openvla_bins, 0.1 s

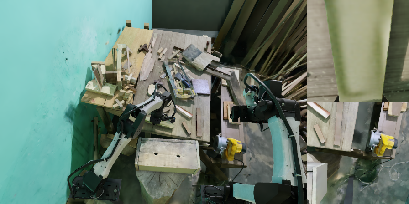R 382 61 781, 1 17 99, 100 1 -1, 92. L 11 124 1166, -11 57 81, -24 78 -58, 33. Camera 1076, 1 -56 -83

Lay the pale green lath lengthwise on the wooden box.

125 129 135 126 127 126 255 128 127 120 128 128 126 48
